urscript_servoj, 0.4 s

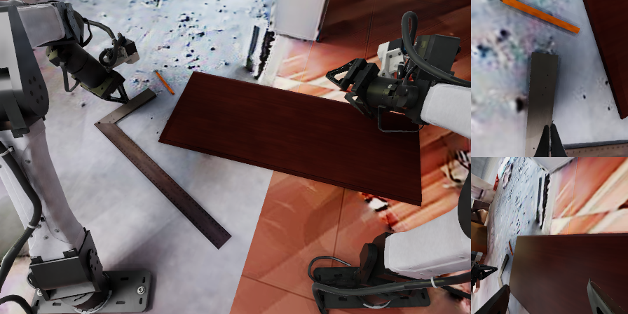R joints -15 83 44 -3 -39 28, 382 -238 135, 72 47 -52, -7 -69 -72, 77. L joints 10 123 94 -57 23 47, 432 260 46, 14 -37 -92, -63 -75 20, 0. Camera -106 2 617, 54 -2 -84, -2 -100 1
servoj([-0.2563, 1.4503, 0.7614, -0.0580, -0.6744, 0.4818]) # right
rq_move(42) # right
servoj([0.1731, 2.1413, 1.6417, -0.9926, 0.4075, 0.8201]) # left
rq_move(255) # left

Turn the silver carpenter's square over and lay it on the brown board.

servoj([-0.2499, 1.4470, 0.7636, -0.0524, -0.6692, 0.4748]) # right
rq_move(44) # right
servoj([0.1732, 2.1381, 1.6531, -1.0143, 0.4182, 0.8340]) # left
